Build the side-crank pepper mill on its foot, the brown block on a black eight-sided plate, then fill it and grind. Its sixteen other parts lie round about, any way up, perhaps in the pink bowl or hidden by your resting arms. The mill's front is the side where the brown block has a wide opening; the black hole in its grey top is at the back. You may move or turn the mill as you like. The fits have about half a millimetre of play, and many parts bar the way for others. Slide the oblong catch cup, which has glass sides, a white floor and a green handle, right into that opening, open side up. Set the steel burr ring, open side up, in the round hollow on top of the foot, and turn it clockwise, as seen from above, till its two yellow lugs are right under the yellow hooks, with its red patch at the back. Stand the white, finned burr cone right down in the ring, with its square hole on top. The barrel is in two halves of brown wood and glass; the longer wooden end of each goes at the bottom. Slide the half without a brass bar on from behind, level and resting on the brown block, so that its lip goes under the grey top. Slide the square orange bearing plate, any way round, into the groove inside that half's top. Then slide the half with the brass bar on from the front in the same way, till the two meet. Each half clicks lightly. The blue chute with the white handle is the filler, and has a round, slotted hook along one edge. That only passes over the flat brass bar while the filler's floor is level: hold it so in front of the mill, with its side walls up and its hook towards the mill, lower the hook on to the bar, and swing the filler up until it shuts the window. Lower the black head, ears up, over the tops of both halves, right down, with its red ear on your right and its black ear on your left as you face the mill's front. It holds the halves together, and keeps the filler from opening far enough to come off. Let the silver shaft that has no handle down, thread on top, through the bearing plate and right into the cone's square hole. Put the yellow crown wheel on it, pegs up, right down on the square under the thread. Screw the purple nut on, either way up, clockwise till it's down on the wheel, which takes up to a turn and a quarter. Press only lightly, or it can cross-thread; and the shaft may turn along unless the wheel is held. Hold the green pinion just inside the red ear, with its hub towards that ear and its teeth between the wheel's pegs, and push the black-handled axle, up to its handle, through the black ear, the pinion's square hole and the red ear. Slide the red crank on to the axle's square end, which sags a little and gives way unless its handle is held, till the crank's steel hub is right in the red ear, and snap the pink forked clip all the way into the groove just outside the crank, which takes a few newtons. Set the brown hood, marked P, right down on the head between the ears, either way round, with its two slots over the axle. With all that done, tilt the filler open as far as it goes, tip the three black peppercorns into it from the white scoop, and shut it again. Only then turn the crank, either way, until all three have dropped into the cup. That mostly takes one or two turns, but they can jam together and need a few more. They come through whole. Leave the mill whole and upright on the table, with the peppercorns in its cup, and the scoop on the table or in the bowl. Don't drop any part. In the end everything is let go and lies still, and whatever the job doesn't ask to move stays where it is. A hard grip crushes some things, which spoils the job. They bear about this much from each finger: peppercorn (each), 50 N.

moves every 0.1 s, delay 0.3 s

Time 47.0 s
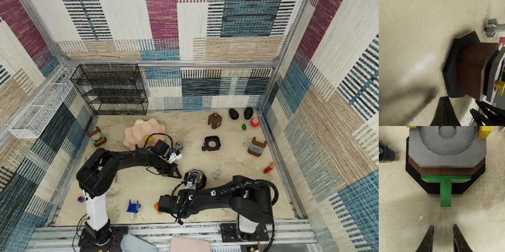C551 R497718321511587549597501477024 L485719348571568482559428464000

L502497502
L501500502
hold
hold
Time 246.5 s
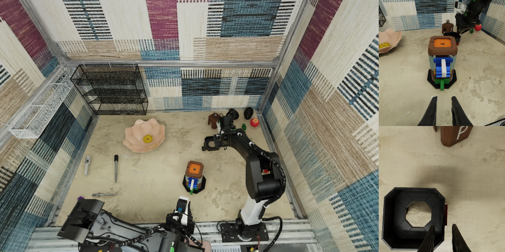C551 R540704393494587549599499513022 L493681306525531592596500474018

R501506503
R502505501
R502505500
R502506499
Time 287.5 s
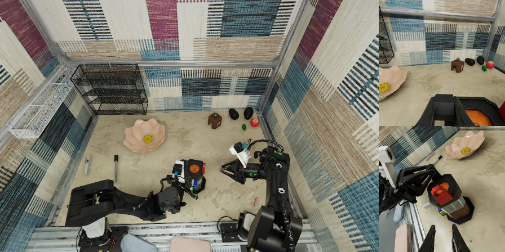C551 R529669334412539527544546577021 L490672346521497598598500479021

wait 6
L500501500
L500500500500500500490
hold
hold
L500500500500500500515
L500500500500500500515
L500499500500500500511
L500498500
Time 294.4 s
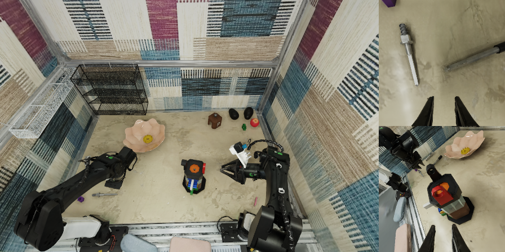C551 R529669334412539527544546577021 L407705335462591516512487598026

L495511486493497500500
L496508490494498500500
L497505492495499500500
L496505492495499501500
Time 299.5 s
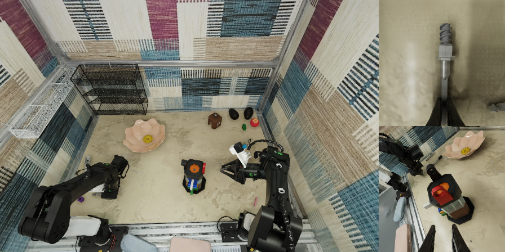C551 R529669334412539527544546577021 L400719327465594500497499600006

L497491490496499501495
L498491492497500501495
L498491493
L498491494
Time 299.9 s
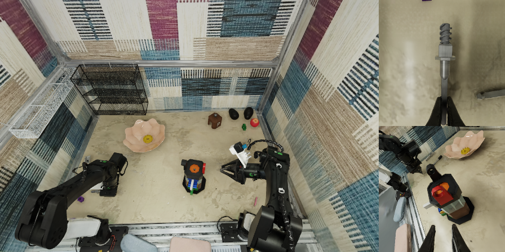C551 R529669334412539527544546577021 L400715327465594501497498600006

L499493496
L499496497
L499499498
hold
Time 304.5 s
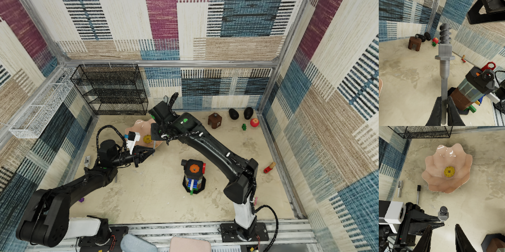C551 R462650368455574550589536526030 L456673364591512539540463416006

R501502499
R501502499
R498504499
R496505500
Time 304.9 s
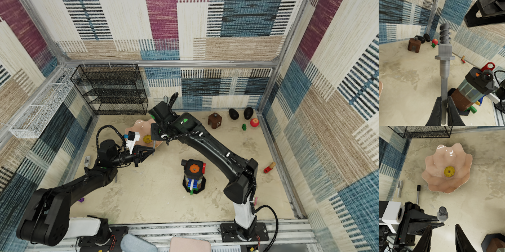C551 R462651368455575550590536526030 L456673364592512539540463416006

R492510503500500498500
R489515508
R489516512501502499500
R491513515502502500500
R494507513503502501500
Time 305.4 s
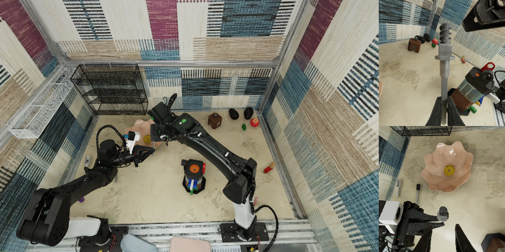C551 R461653368456576549590535527030 L456673364592512539540463416006

R495503511503502502500
R497499509503501502500
R498498508502501502500
R499497507
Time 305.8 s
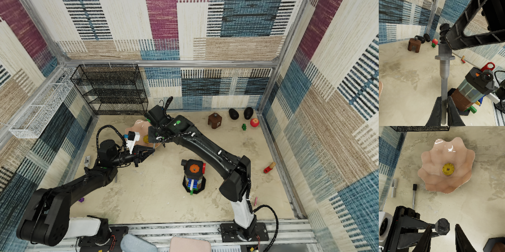C551 R458659370458577548591533526030 L456673364592512539540463416006

R500498507
R501498506
R501498506
R500498505
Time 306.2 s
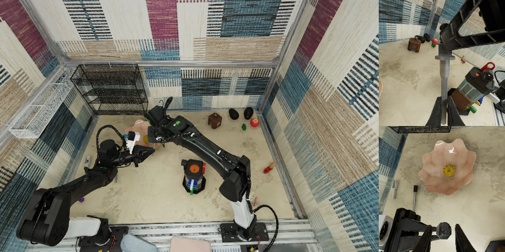C551 R458659371457576549590534526030 L456674364592512538540463416006

R500498503
R500499502
R501498502
R501497502
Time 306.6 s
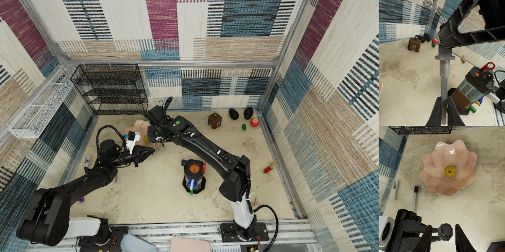C551 R457658371457575549590535526030 L456674364592512538540463416006

R501497501
R500498500
R500498500
R500498500
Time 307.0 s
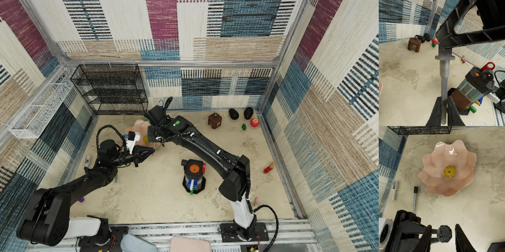C551 R458659372457575550590534526030 L456674364592512538540463416006

R500498500
R500498500
R500498500
R501497501501500500476
R501497501501501500476
R501498501501501500489
R500498501501500500494
R501498501501500500494 L500500500500499500520
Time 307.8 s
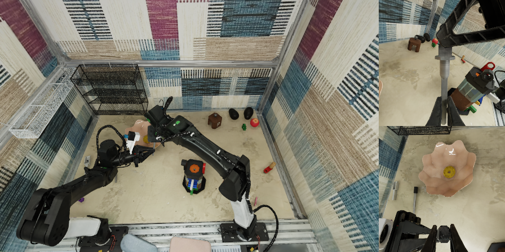C551 R458659372457575550590534526015 L456674364592512538540463416006

R501497501501500500494 L500500500500499500520
R500498501 L500500500500499500515
R500498501
hold
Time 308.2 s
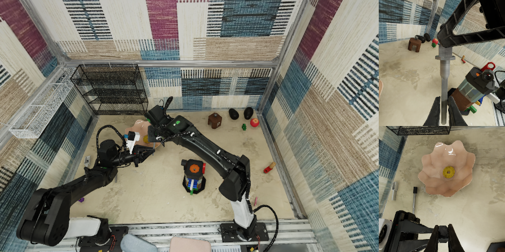C551 R458659372457575550590534526012 L456674364591512539540463416017

hold
L496499497
L492498496
L484497491
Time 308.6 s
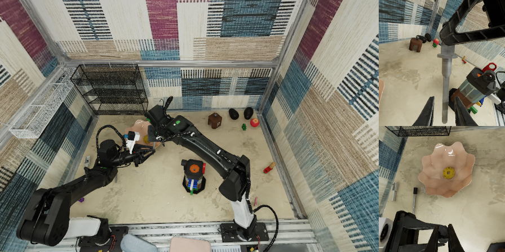C551 R458658372457575550590534526012 L456674364591512540541463417025

L478497486
L477498482500503500500
L480500480500505501500
L489503483499506501500
L497505486499506501500
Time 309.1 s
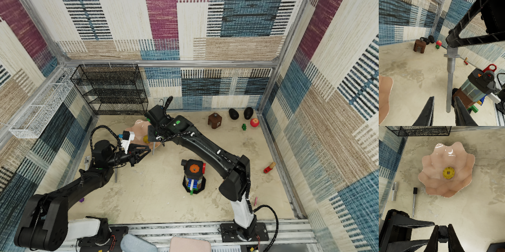C551 R458658372457575550590534526012 L450672364589511543544463418025

L502506489499505500500
L503504491500504500500
L502503492500503500500
L502502493500503500500
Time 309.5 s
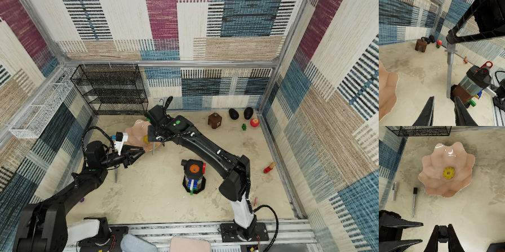C551 R458658372457575551590534526012 L445671362590512543544463418025

L502501494
L501501496
L501501498
hold
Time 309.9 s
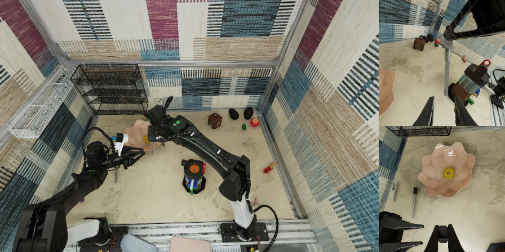C551 R458658372457575551590534526012 L445672361591512541542462417025

hold
hold
R504495493501501499490 L500499494501499498500
R508491487502502498490 L499497488502499496500
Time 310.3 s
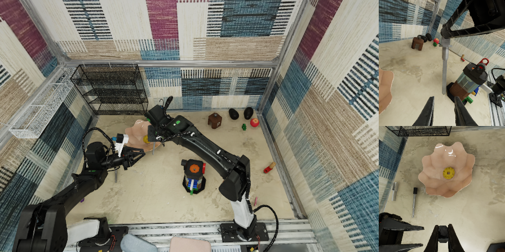C551 R458658372457575551590534526012 L445672360591512540541463417025

R522481475504505496490 L505498475507501493500
R535472463507508494490 L510496468512504490500
R548464453509509493490 L525506470518513494500
R556461453510511492490 L536512477525521499500
R563467458511513492490 L541514486528525503500
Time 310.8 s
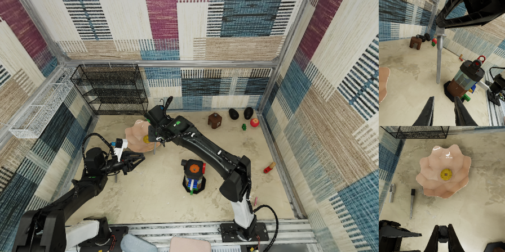C551 R460657371461575554592531525012 L446675354591509539540462416025

R566475462511514490490 L539517487530524505500
R569482465511514489490 L532510491531521504500
R570481468512514490490 L527507495529518503500
R570484472512514491490 L519506499522512502500
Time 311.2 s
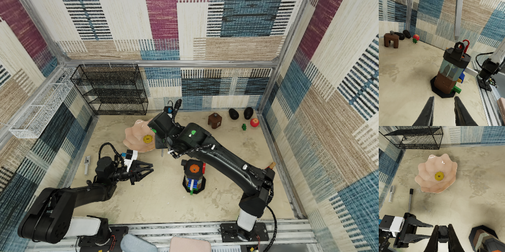C551 R473642357467568566594524522012 L457684345598504519520472406025

R569485475512514492490 L513506500515508502500
R556502483510516491490 L507504501508504501500
R544517490508519489490 L504502503504502501500
R525538498505522487490 L503502503
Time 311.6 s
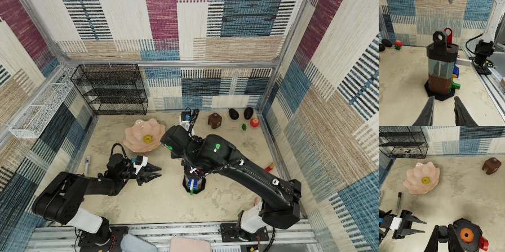C551 R491633346477560576597517516012 L466686342600505502502496400025

R512548503504523487490 L503502504
R506548504505522489490 L503501504
R506542503506519491490 L503500504
R509531501507515494490 L502500503
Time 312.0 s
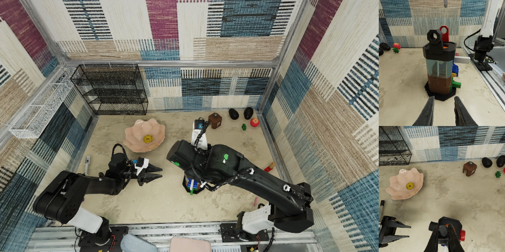C551 R502637343494556583600509501012 L466687342600505500500501400025

R511525500507511496490 L501501502
R511518499505507496490
R509514498504504496490
R506508498503503497490
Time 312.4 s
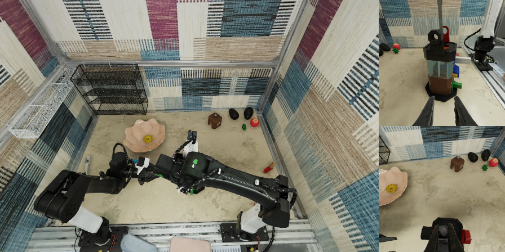C551 R500651345512553584599502485012 L467687343600506499499502400025

R506505498503502496490
R506503498503501496490
R506503497503501495490
R507503497502500495490
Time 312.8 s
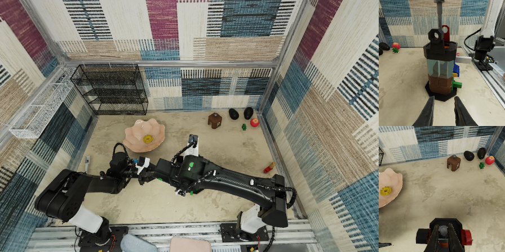C551 R501654345516552584598503480012 L467687343600506499499501400025

R507503497502500494490
R507503498501500495490
R506501499501501496490
R505500499
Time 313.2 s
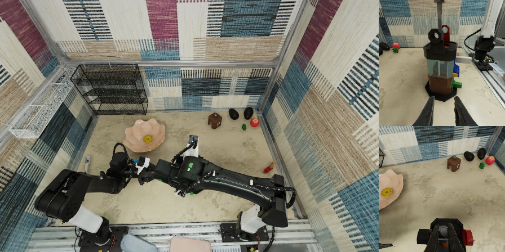C551 R501655345516551585598502480012 L467687343600506499499501400025

R503500499
hold
hold
hold
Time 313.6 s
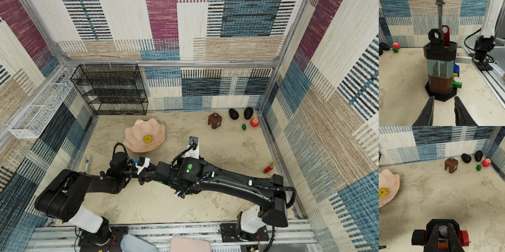C551 R503655345518549585598500479012 L467687343600506499499501400025

hold
hold
R499505499
R498510499
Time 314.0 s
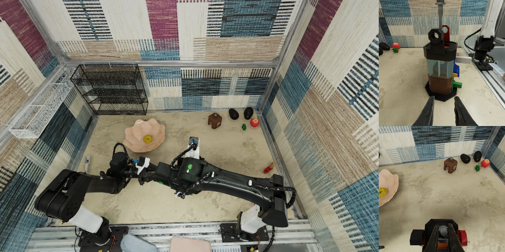C551 R503655345519549585598499479012 L467687343600506499499501400025

R498509499
R497505500
R496500500
R496500500
R496500501
R497500501
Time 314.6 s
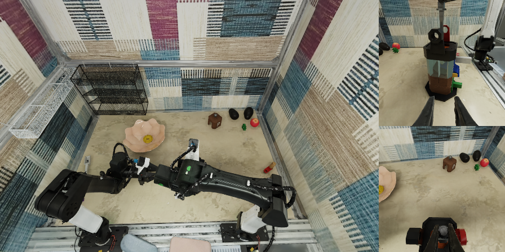C551 R504657344520549585598497479012 L467687343600506499499501400025

hold
hold
hold
hold
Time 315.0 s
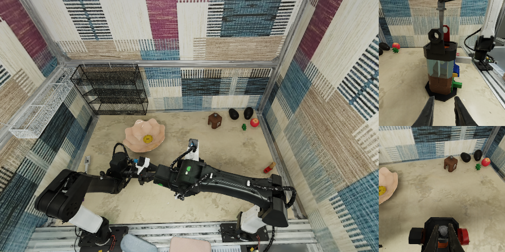C551 R503657344519549585598499479012 L467687343600506499499501400025

hold
hold
R501500500500499500490
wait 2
R502499499
R503498499
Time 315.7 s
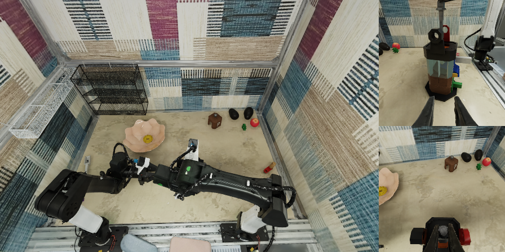C551 R502658344518549585598499479012 L467687343600506499499501400025

R503498499
R502498500
R502498500
hold
